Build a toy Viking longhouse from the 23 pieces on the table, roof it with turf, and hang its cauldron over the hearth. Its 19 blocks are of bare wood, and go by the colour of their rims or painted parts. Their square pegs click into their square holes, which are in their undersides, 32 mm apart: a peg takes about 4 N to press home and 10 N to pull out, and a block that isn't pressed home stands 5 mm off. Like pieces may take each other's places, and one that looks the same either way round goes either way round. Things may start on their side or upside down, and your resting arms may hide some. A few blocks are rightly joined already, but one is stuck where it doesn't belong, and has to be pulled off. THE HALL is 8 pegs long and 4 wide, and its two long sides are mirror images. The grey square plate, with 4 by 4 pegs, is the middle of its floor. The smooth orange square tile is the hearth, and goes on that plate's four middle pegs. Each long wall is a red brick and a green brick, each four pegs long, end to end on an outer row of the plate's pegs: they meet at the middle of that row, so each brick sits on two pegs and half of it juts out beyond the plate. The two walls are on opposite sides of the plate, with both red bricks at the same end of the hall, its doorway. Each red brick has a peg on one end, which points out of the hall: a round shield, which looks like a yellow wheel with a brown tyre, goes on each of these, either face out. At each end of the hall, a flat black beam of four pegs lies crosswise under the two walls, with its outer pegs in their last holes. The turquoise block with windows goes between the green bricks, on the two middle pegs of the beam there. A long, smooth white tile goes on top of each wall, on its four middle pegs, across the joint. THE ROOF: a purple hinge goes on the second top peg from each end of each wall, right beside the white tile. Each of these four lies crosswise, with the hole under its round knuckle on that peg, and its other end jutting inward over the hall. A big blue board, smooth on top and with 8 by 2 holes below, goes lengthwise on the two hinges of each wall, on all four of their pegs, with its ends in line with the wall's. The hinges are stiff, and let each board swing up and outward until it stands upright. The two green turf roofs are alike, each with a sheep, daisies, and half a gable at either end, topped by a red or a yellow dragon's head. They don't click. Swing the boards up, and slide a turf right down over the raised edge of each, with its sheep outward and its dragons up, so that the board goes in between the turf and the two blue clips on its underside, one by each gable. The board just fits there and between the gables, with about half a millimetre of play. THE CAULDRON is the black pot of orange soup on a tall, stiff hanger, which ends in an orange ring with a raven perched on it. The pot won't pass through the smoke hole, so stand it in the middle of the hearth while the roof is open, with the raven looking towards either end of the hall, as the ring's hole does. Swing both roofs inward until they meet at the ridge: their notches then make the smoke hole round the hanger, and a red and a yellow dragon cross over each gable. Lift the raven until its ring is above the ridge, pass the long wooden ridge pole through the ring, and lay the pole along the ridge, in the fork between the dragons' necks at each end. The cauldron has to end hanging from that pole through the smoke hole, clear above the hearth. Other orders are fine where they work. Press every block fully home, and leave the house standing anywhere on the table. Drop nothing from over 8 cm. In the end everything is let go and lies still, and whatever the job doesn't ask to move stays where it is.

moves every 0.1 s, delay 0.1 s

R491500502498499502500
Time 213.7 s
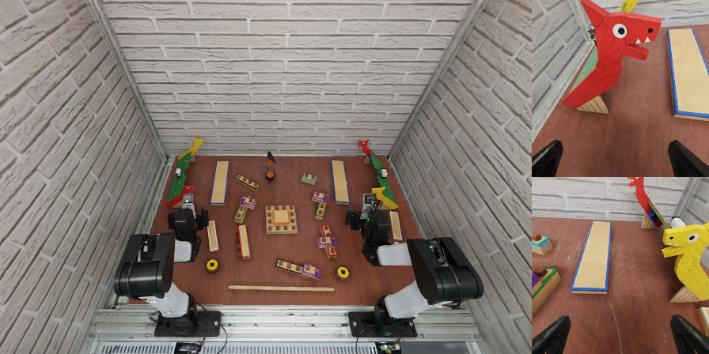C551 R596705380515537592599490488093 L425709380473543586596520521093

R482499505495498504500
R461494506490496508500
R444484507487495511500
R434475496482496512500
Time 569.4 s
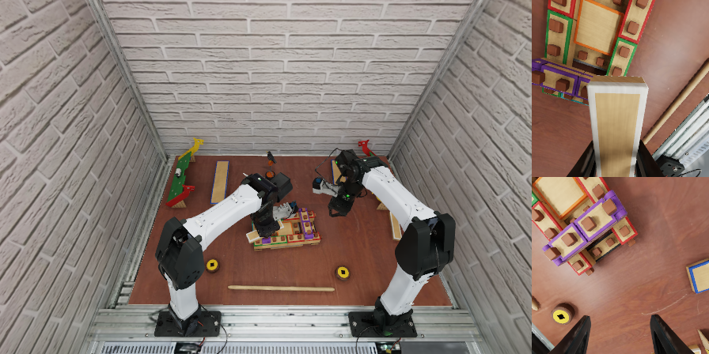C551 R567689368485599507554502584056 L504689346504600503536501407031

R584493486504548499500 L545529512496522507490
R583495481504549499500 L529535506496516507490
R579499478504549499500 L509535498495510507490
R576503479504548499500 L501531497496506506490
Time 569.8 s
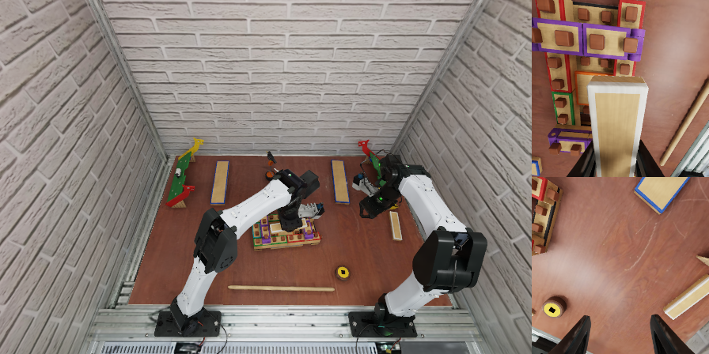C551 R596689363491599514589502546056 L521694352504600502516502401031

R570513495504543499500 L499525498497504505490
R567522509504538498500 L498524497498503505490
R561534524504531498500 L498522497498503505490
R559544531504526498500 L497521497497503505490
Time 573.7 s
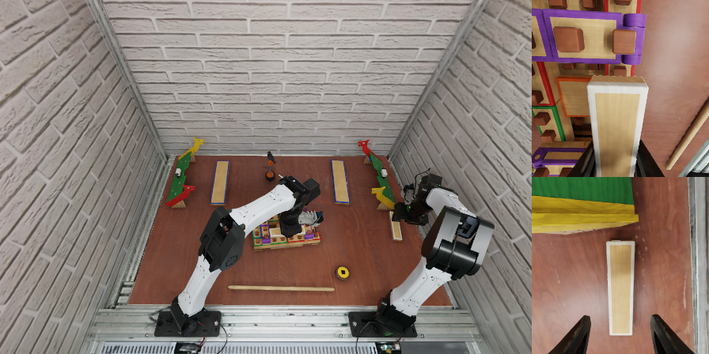C551 R635713369504598520598500480056 L521703351498600499511499401031

R502525504 L502502500
R502523504 L502502500
R502520504 L502503500
R501517504 L501504500
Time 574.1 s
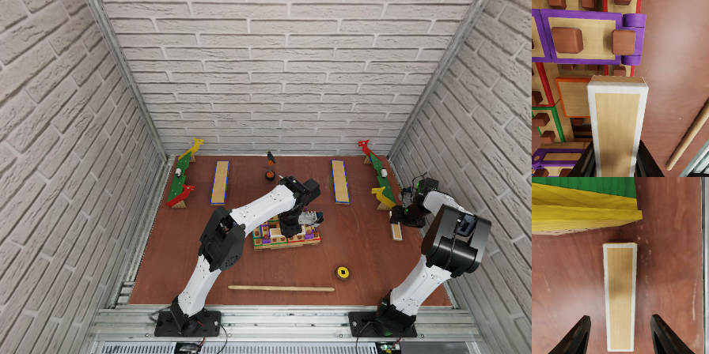C551 R635718370504598520598500480056 L521703351498600499511499401031

R501517503 L501504500501500501490
R500518501 L502503500
R500517501 L502503500
R500516501 L502504500
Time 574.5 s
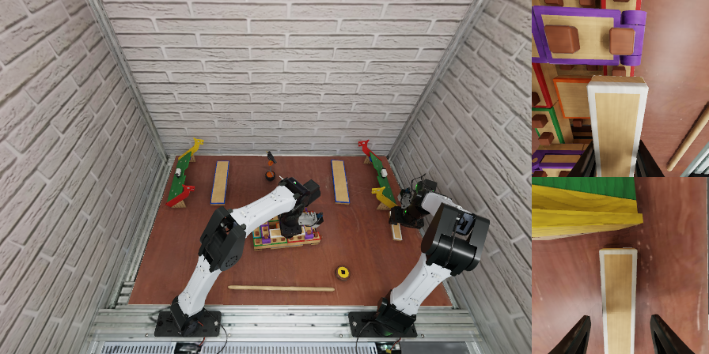C551 R635721370505598521598500480056 L521704351497600500511500401031

R500515501 L501505501
R499513500 L501504501
R499511499 L502503501
R499509499 L501502501
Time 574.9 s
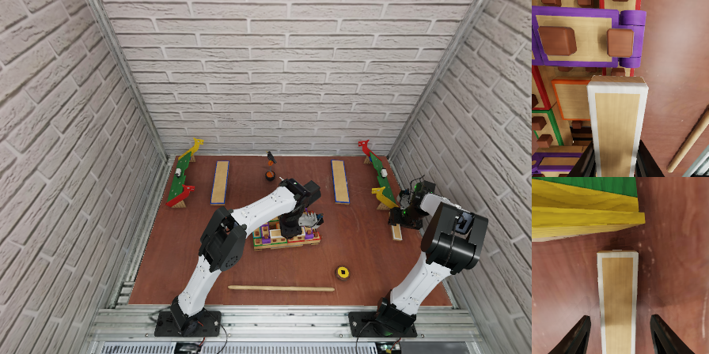C551 R636723371505598521598500480056 L521705351497600500510500401031

R499509500 L501502500
R499509499 L501502500
R499509499 L501502500
R499509499
R499509499
R499509499
R499507499
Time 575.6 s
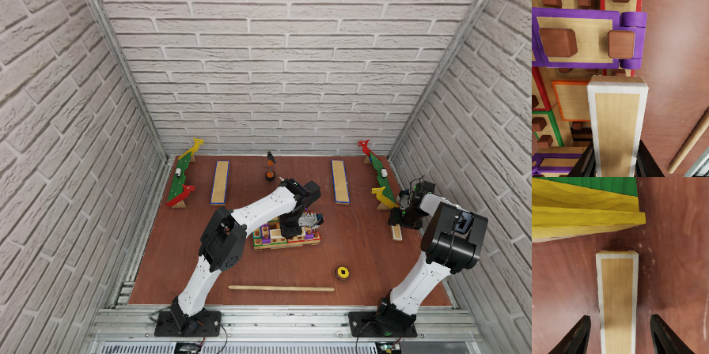C551 R636724371505598521598500480056 L521705351497600500510500401031

R499503500
hold
hold
hold
R500499501500500500460 L500502500
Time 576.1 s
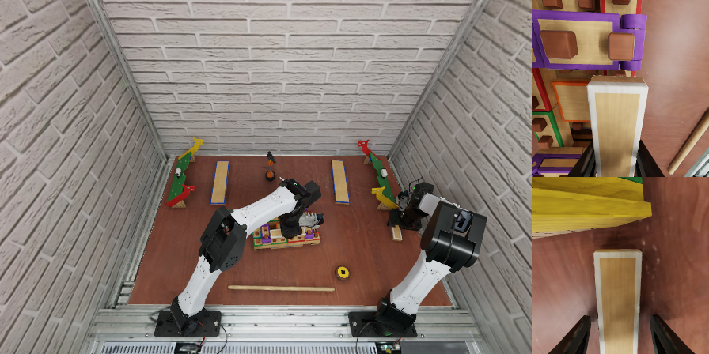C551 R635725370504598520598500480056 L521705351498600500511501401031

R500499501500500500460 L500503500
R500499501500500500461 L500504500
R500499501500500500470 L500506500
R500499501500500500470 L500508500
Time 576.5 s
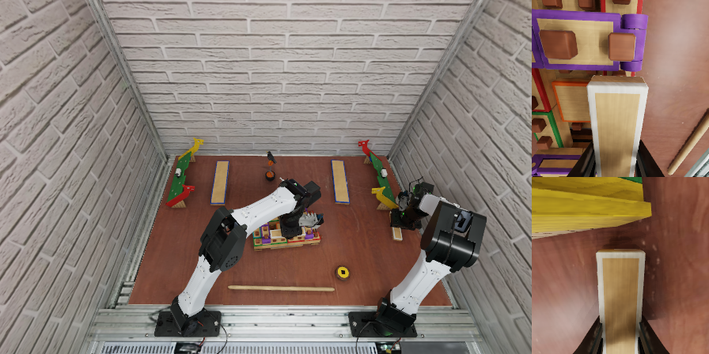C551 R635725370504598520598500480030 L521705351498600500511501401031

R500499501500500500470 L500510500
L500507501
L501507501
L501510501
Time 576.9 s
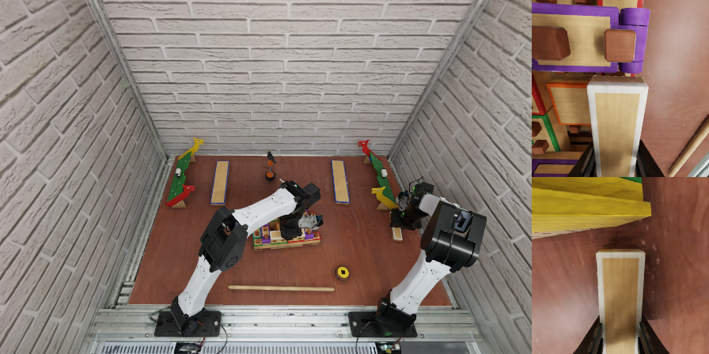C551 R635725370504598519598500480030 L521707351497600500511501401031

L501510501
L500512501
L499513500
L499513500
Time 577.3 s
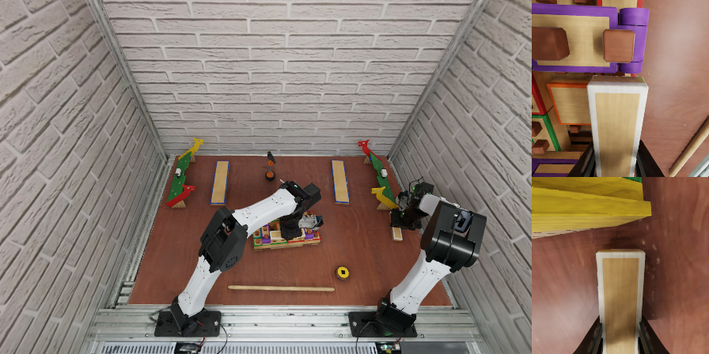C551 R635725370504598519598500480030 L521707351497600501510501401031

L499514500
L499514500
L499514500
L499514500
L499514500
L499514500
L499514500
L499514500
L499514500
R501497500 L500512500
R501494500 L500511501
R500487500 L501508501
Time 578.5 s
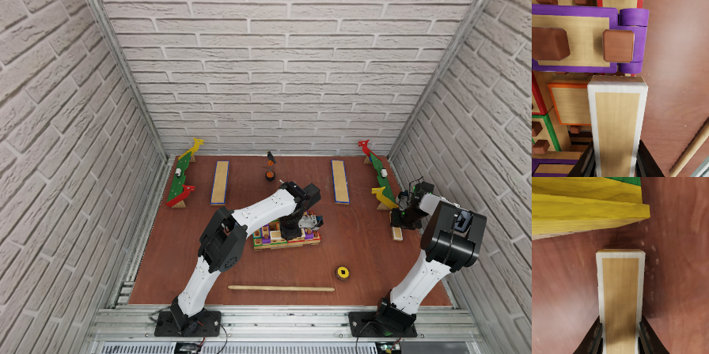C551 R635725370504598519598500480030 L521707351497600502510502401031

R499481500 L502505501
R499472499 L503504502
R499465499 L504502502
R499469498 L504502502
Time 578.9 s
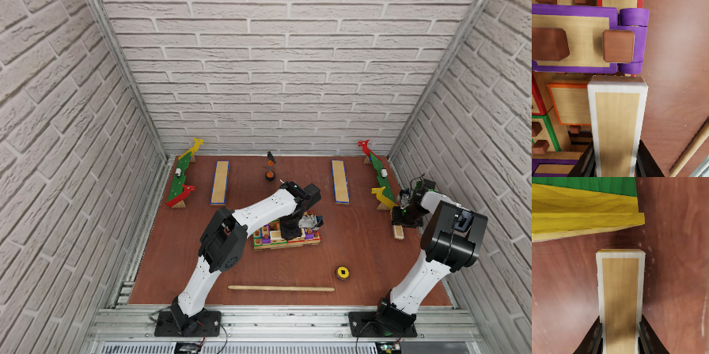C551 R636722371503598518598501480030 L521707351497600501510501401031

R499467498 L504502502
R498470497 L504502503
R498470497 L504502502
R499472498 L504502502
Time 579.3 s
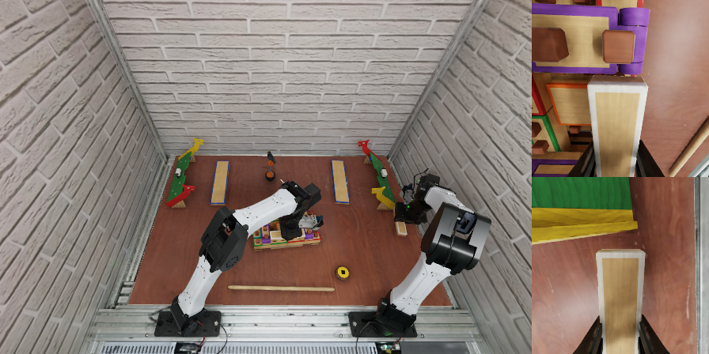C551 R636715371503598518598501480031 L521707351496600501510501401031

R499474497 L504502503
R499477497 L504502503
R498478498 L504502502
R498481499 L504502502
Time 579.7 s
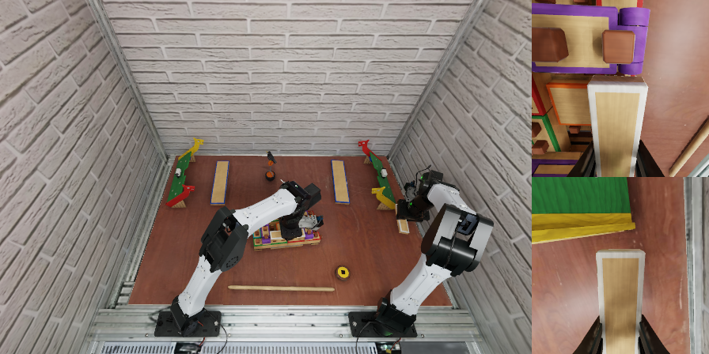C551 R636711371503598517598501480031 L521707351496600501510501401031

R499483499503500498490 L504503503
R500486499503500498490 L503504502
R500487499503500498490 L503506502
R500488499503500499490 L502508502
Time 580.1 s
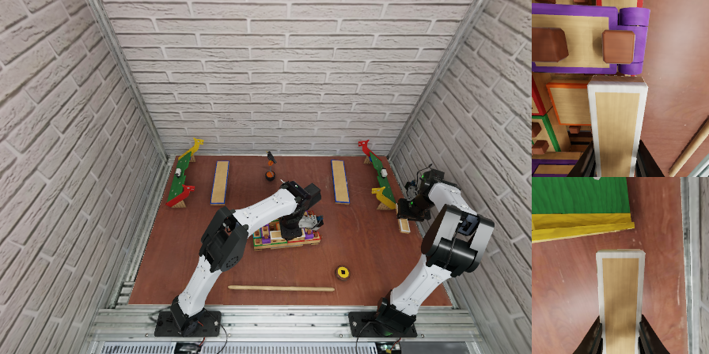C551 R635709370503598517598501479031 L521707351496600501510501401031

R500488499503500499490 L502509502
R500488500503500499490 L502510502
R499488500503499499490 L501510501
R499488500503499499490 L501510501
R499488500503499499490 L500510501
R499488500503500498490 L500509501
R499488501503500498490 L501510501
R500489501503500499490 L501510501
R500492500 L500509501
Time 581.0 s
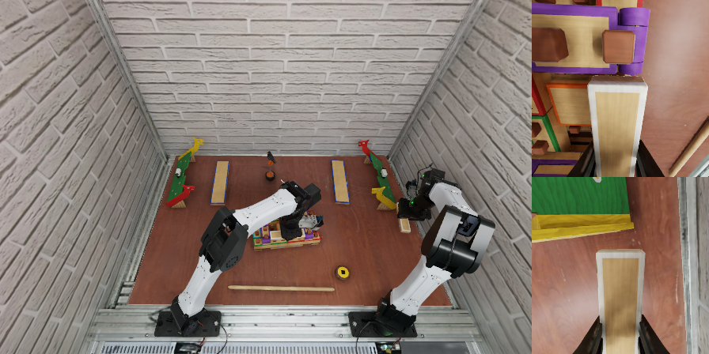C551 R635708370503598518598500479031 L521707351496600501510501401031

R500493500 L500509501
R499493500 L501510501
R500493500 L501509501
R500493500 L501509501
R499493500 L501510501
R499493500 L500509501
R499493500 L500509501
R499493500 L501509501
R499493500 L501509501
R500494500 L501509501
R500497500 L501509501
L500509501
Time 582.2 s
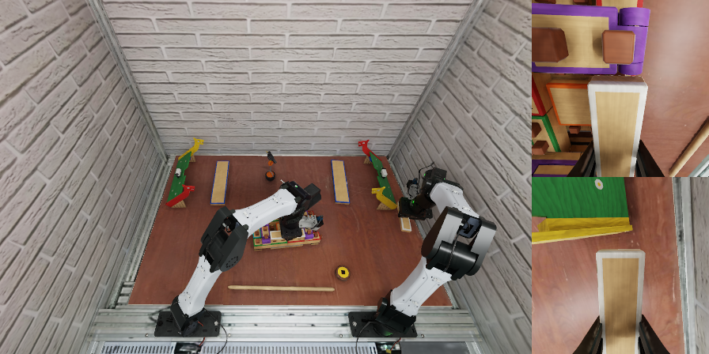C551 R636706371504598520598500479031 L521707351496600501510501401031

L501509501
L500509501
L500509501
L500509501
L501509501
L501508501
L501508501
L502506501
L502504502498500498490
L503503502
L504503502
L504503502
L504503502
L504503502
L504503502
L504503502
L504504501
L504506500
L503507500
L502508499
L502509499
L502509499
L502509499
L502509499
L502509499
L502509499
L502508499
L502508499
L502509499
L502508500
L502507500
L502505500
L503504501499500498490
L503503501
L503503501
L503503501
L503503501
L503503501
L503503501
L502503501
L502504501
L502506501
L501507501
L501508501
L501509501
L501509501
L501509501
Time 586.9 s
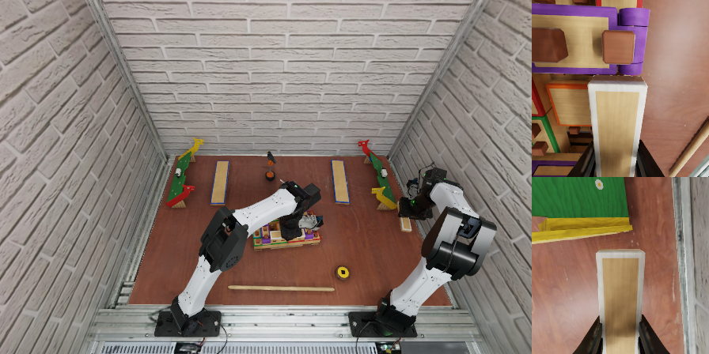C551 R635706370504598520598500479031 L521707351497600500510501401031

L501509501
L501509501
L501509501
L501509501
L501509501
L501509501
L501507501
L501505501
L501501501
L501498501
L501496501
L500495501
L501495501
L502495502
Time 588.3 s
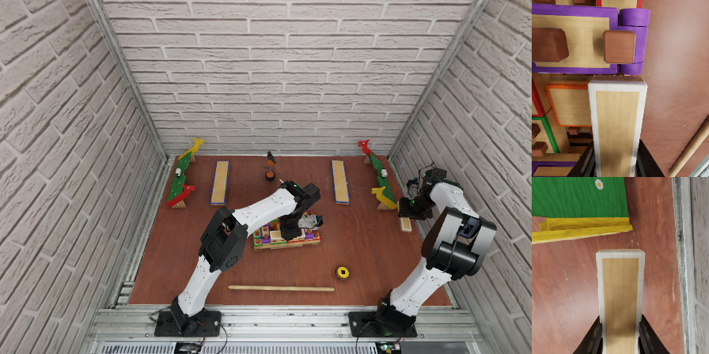C551 R635706370504598520598500479031 L521707351497600500511500401031

L502495502
L502495502
L502495502
L502495502
L501495502
L499495502
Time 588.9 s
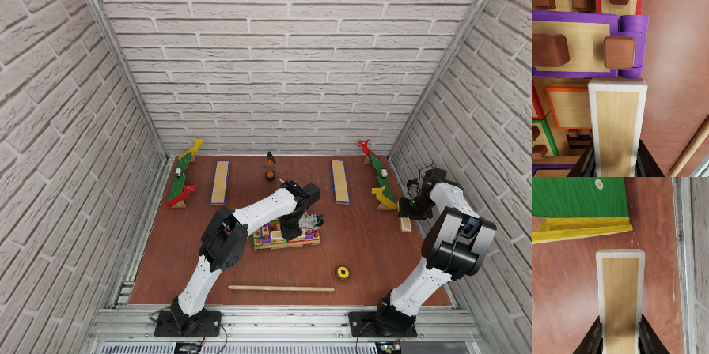C551 R635706370504598519598500479031 L522707351498600499511499401031

L499495501
L499496501
L499496501
L499496501
L499496501
L499496501
L499496501
L499496501
L499496501
L499496501
L499496501
L499496501
L499497501
L499497500
L499497500
L499497500
L499497500
L499498500
L499500500
L499503500
L498505500500499499490
L498508499
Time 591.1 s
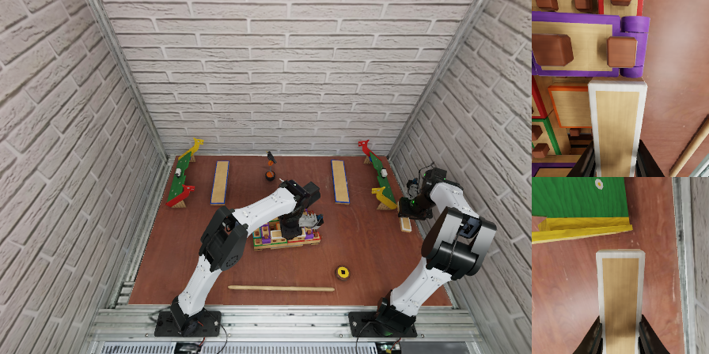C551 R635706370504598519598500479031 L522707351499600499510499401031

L498510499
L498508498
L498505498
L498503498
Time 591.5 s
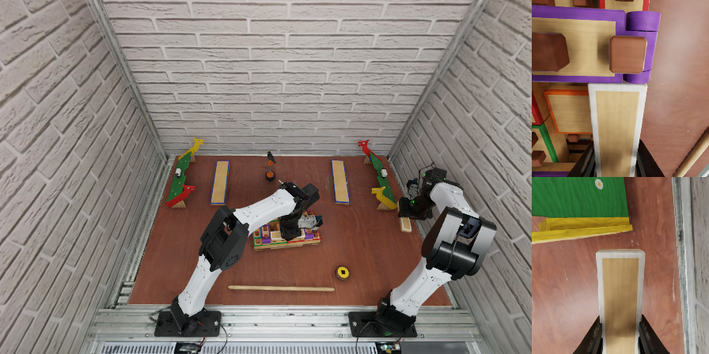C551 R635706370504598519598500479031 L522710351499600500511500401031

L498503498
L498502497
L498502497
L498501497
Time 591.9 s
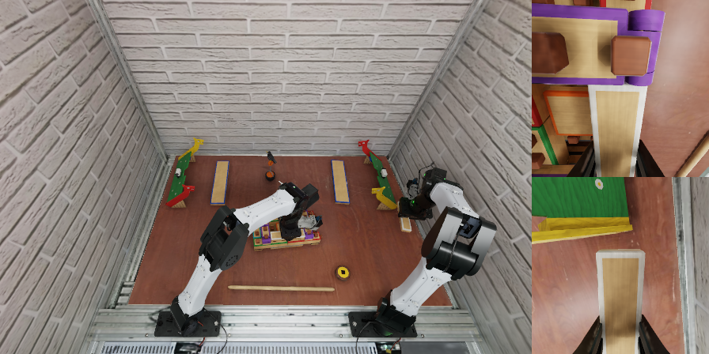C551 R635706370504598519598500479031 L522710352499600500511500401031

L498501497
L498501497
L498501497
L498501497
L498499497
L498498497
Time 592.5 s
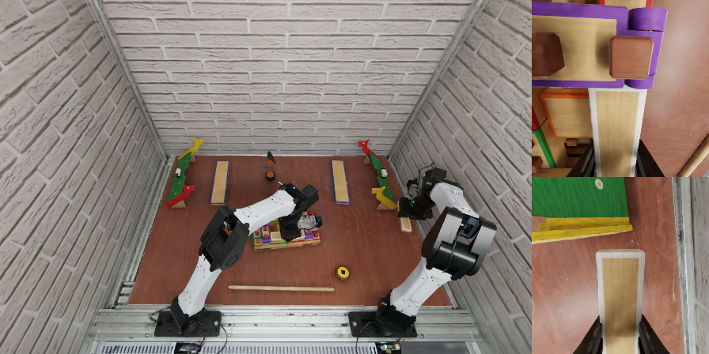C551 R635706370504598519598500479031 L522711351499600500511500401031

L498498497
L498498498
L498498498
L498498497
L498498497
L498498497
L498498497
L498498497
L498498497
L498498498
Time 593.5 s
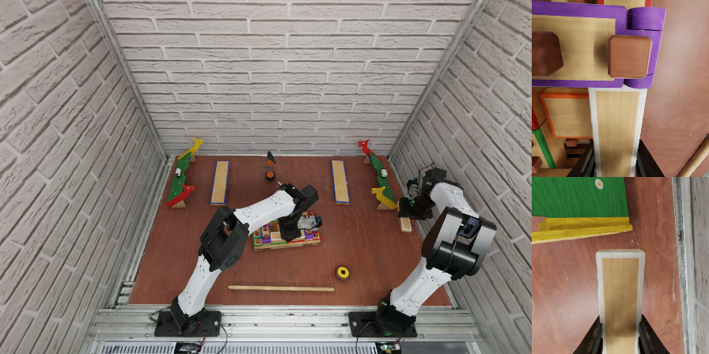C551 R635706370504598519598500479031 L521711351500600500511500401031

L499498499
L499498499
L499498499
L499498499
L499498499
L499498499
L499497499
L499496499
L499495499
L499495499500500500490
L499495499
L499495499
L499495499
L499495499
L499495499
L499496499
L499496499
L499496499
L499496499
L499496499
L499496499
L499497500
L499497500
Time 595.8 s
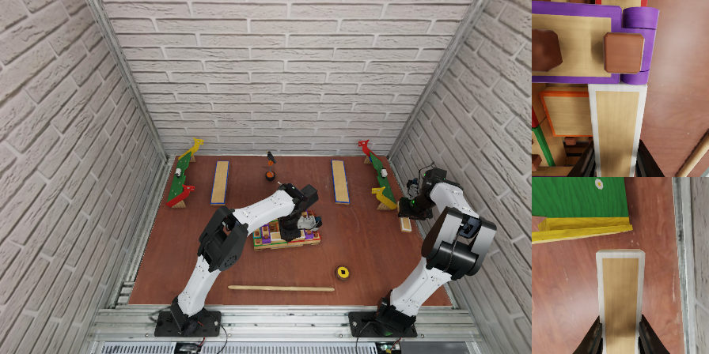C551 R635706370504598519598500479031 L521710351500600499511499401031

L499498500
L499498500
L499498500
L499498500
L499498500
L499498500
L499498501
L499499501
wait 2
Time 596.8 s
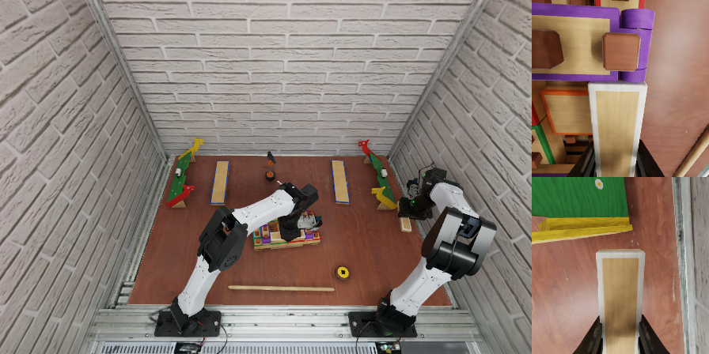C551 R635706370504598519598500479031 L521710351501600499511499401031

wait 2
L499502501
L499503501
L499504501501500500490
L499506500
L499507500
L499508500
L499510501
L499511501
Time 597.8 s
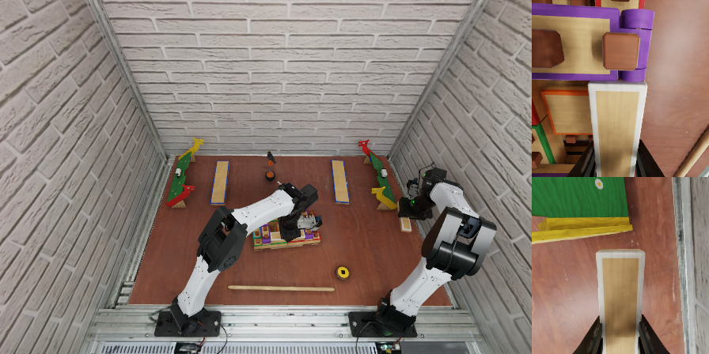C551 R635706370504598519598500479031 L521710351501600499511499401031

L499512501
L499511500
L499511500
L499510501
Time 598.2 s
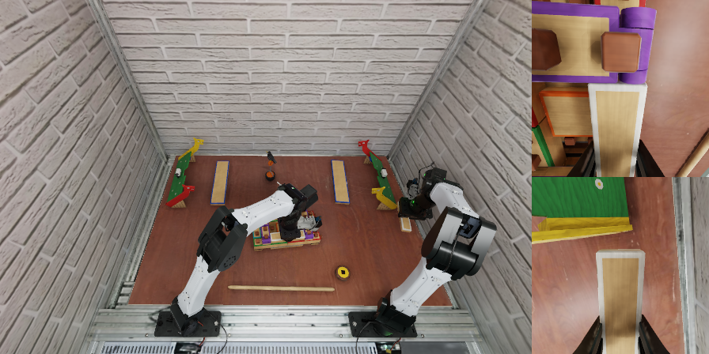C551 R635706370504598519598500479031 L521710351501600499511499401031

L499509501
L499508501
L500508500
L500508500
L499508501
L499508501
L499508501
L499508501
L499509501
L499508501
L500508500
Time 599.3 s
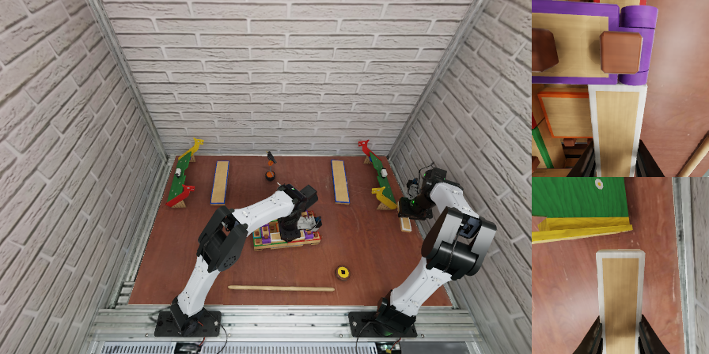C551 R635706370504598519598500479031 L521711351501600499511499401031

L500507500
L500507500
L499507501
L499507501
L500507501
L500507500
L500507500
L500507500
L500507501
L500507501
L499506501
L500506500
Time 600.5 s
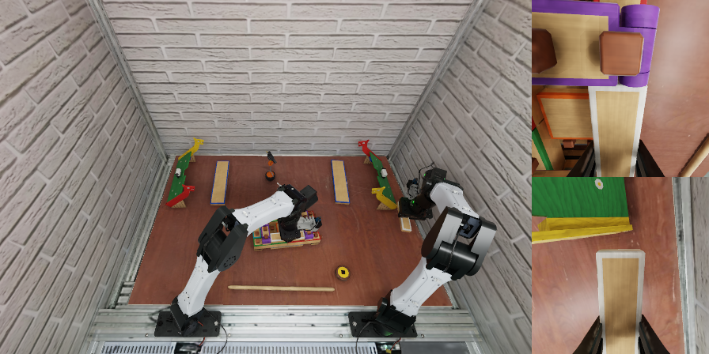C551 R635706370504598519598500479031 L521711351501600500511499401031

L500506500
L500505500
L499505500
L499505500
L499506500
L499506500
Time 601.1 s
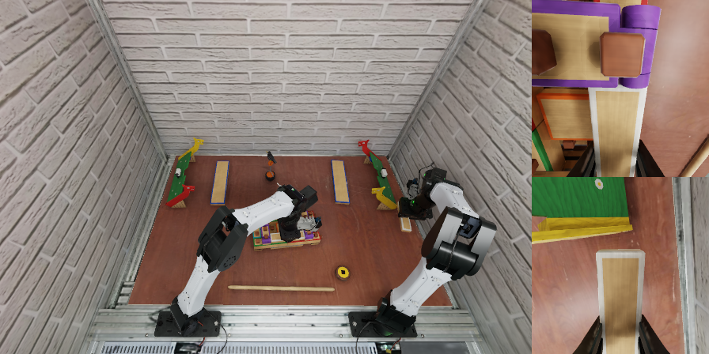C551 R635706370504598519598500479031 L522712351501600500511500401031

L499507500
L499507500
L499506500
L499506500
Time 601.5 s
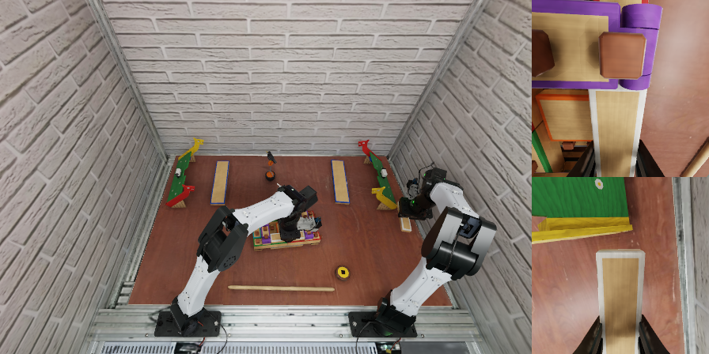C551 R635706370504598519598500479031 L522712351501600500511500401031

L499506500
L499506500
L499506500
L500506499
L500505499
L499505500
L499505500
L499505500
L499505499
L499504500
L499504500
L499504500
L500504499
L500504499
L499504500
L499504500
L499504500
L499504500
L499504500
L499504499
L500504499
L499504499
L499504500
L499504500
L499504500
L499504499
L497507498499500502490
L496510497498500503490
L491519493496500506490
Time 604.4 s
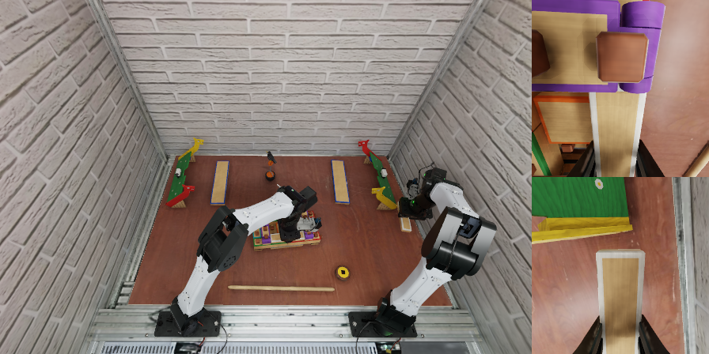C551 R635706370504598519598500479031 L522713351502600500511500401031

L486527490494500509490
L480537486491500512490
L474546482489500515490
L470554479487500518490
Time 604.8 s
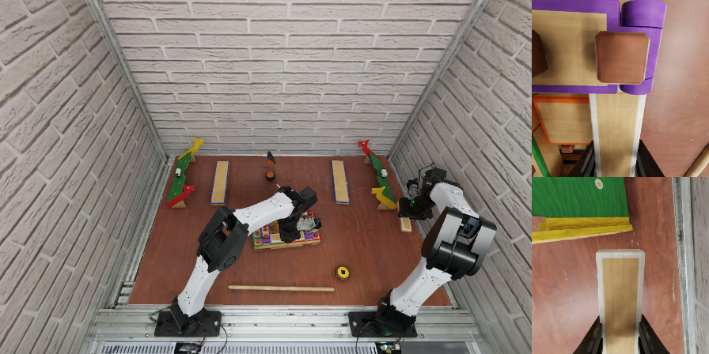C551 R635706370504598519598500479031 L522713351502600500511500401031

L465561475485500521490
L463564473484500522490
L462565472483500523490
L463562473484500522490
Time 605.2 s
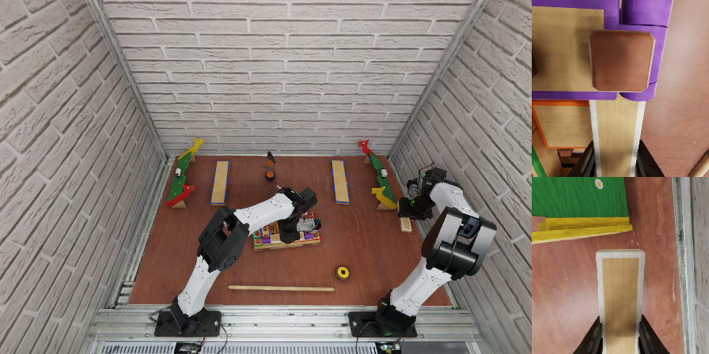C551 R635706370504598519598500479031 L522714351502600500511500401031

L463561473484500522490
L465561474484500521490
L466561475484500520490
L471561476485500518490
L475561477485500516490
L476561478485500515490
L478561479486500515490
L478561479486500515490
L478561479486500515490
L479556481487500514490
L481552482488500513490
L485540486490500510490
L488529490493500508490
L492518494495500505490
L496507498498500503490
L498503499499500502490
L499499500500500501490
L499499500499500501515
L499499500499500501515
L499499500499500501514
L501499502
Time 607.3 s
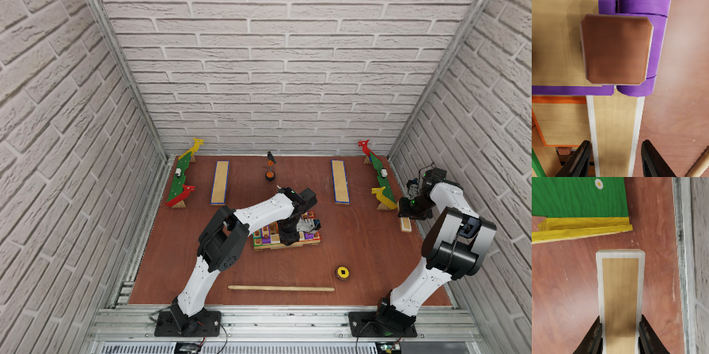C551 R635706370504598519598500479031 L521714350500600500511500401044

L503499503
L503499503
L503499503
L503500503
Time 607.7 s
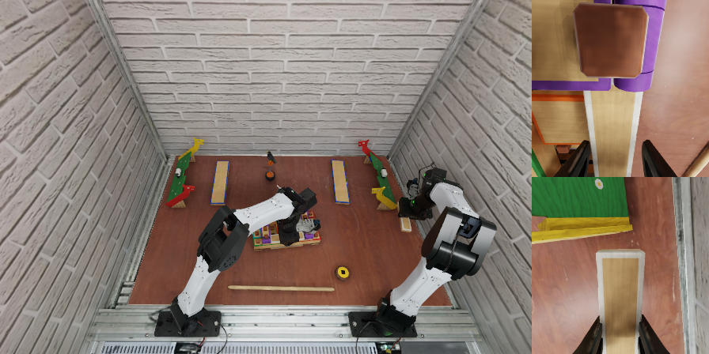C551 R635706370504598519598500479031 L520714350500600499511499401045

L503500503
L503500503
L503500503
L503500503
L503500503
L502501502
L500503501
L499504500
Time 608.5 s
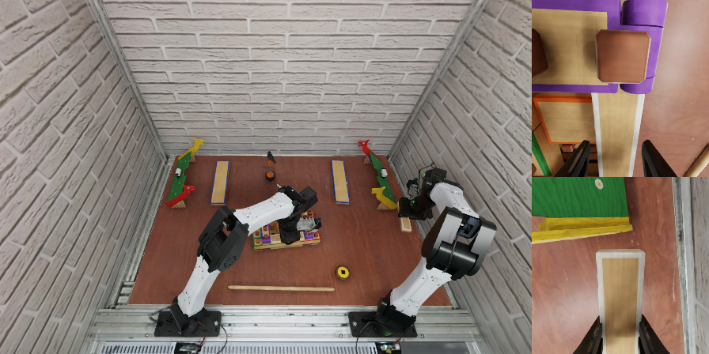C551 R635706370504598519598500479031 L521713351501600500511500401045

L499504500
L499504500
L499504500
L499504500
L499504500
L499504500
L499504500
L500504499
L500504499
L500504499
L500504499
L500503499
L500503499
L500502499
hold
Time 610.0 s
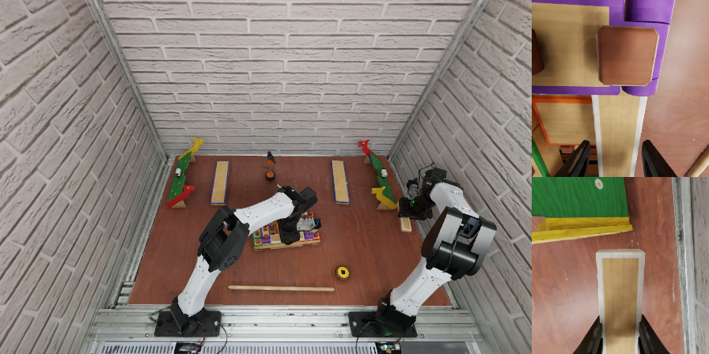C551 R635706370504598519598500479031 L521714351501600500511500401045

hold
R494492498500498500490 L500497499
R489485497500496500490 L500493500
R476466490500491500490 L499481500
R464447484500487499490 L499470500
R453429477501482499490 L487458501501497499500
R449422471502480499490 L474451501500494498500
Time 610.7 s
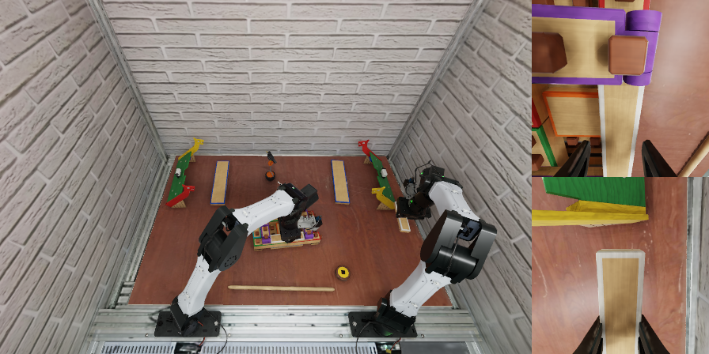C551 R629700368502598518599500486031 L522709352501600500511500401045

R444435472499475499490 L450446498501488497500
R439451475496470500490 L436437497503484494500
R429471490495461501490 L425439487503481492500
R424483501495455501490 L423447480503480491500
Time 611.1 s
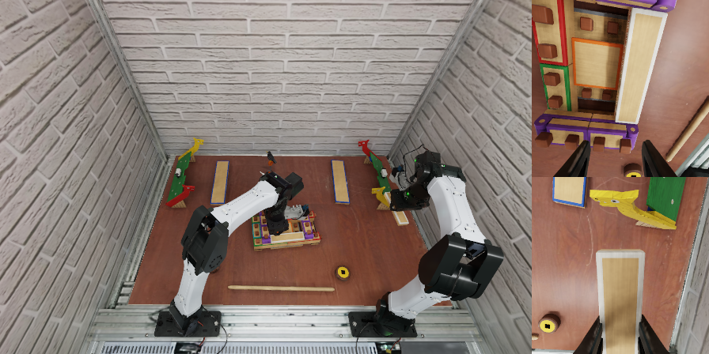C551 R612680364500598521599497513031 L507697353502600501523501403045

R418490506496451501490 L423462475503478491500
R415495509496449501490 L425472473503476490500
R414499503496449501490 L425480480505470489500
R414499498497449501490 L425484486508466487500
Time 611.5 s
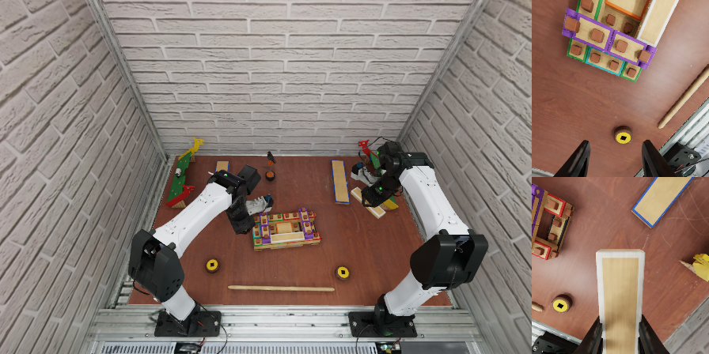C551 R585677368492598516581497559031 L479685347508600506548502412045

R415499490498451501490 L425489490512460486500
R416499486499451501490 L426492490515457486500
R420503491498456502490 L432496486517457487500
R423507498498460502490 L438498484519458489500
